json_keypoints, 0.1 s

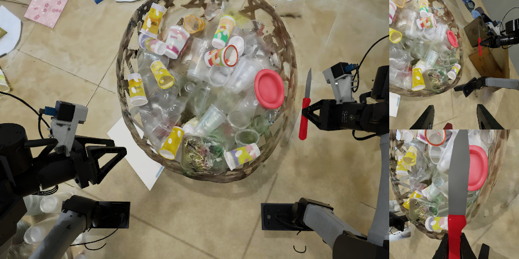R 261 -277 439, 34 50 -80, 18 -87 -46, 15. L 145 162 548, 42 -77 -49, -41 -64 65, 54. Camera 47 -2 1085, 25 1 -97, 1 -100 -1
{"right": {"points": [220.4, -336.9, 535.0, 258.2, -262.3, 447.2, 264.4, -292.3, 431.2]}, "left": {"points": [94.6, 253.7, 606.3, 129.9, 138.3, 572.1, 159.9, 185.2, 523.9]}}

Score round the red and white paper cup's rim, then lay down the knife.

{"right": {"points": [181.8, -286.8, 573.1, 229.0, -200.0, 504.2, 233.5, -215.2, 491.2]}, "left": {"points": [81.9, 243.0, 601.5, 102.0, 120.6, 585.3, 132.3, 153.0, 530.8]}}
